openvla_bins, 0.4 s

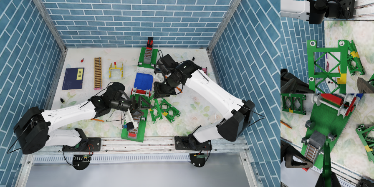R 80 15 766, -41 45 79, 89 1 46, 11. L 26 82 753, 91 26 32, -40 46 79, 92. Camera 890, 2 -49 -87

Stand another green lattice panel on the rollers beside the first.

129 124 127 123 143 130 0 118 128 129 126 127 131 254
